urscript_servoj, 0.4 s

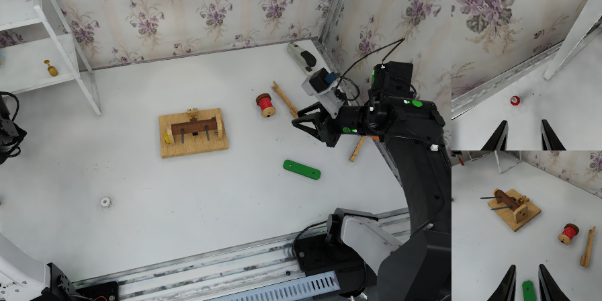R joints -21 55 46 -49 -51 -50, 247 -258 207, 60 60 -53, 70 -71 0, 26. L joints 14 107 64 -10 -29 -34, 417 489 75, 40 59 -70, 84 -54 3, 36. Camera -115 -8 712, 52 -12 -84, -21 -98 0
servoj([-0.3708, 0.9568, 0.8106, -0.8547, -0.8912, -0.8731]) # right
rq_move(185) # right
servoj([0.2398, 1.8672, 1.1237, -0.1826, -0.5017, -0.6002]) # left
rq_move(157) # left

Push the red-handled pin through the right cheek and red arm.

rq_move(188) # right
servoj([0.2432, 1.9146, 1.1477, -0.2219, -0.5504, -0.6706]) # left
